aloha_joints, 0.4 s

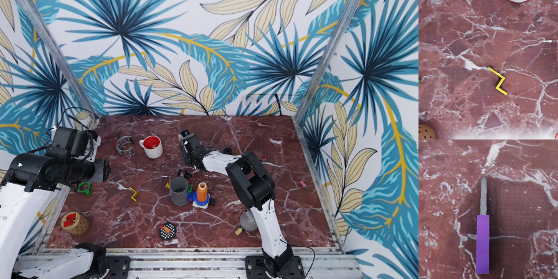R joints 37 126 84 -2 9 7, 468 19 49, 64 31 -70, 44 -90 1, 27. L joints -13 62 82 -79 -7 -12, 232 271 289, 49 0 -87, 1 -100 0, 51. Camera -109 -65 883, 62 -1 -78, 0 -100 1
[-0.224, 1.090, 1.424, -1.387, -0.119, -0.209, 0.55, 0.647, 2.200, 1.465, -0.043, 0.149, 0.121, 0.29]

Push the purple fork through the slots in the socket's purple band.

[-0.224, 1.090, 1.424, -1.387, -0.119, -0.209, 0.55, 0.648, 2.263, 1.515, -0.034, 0.149, 0.121, 0.28]
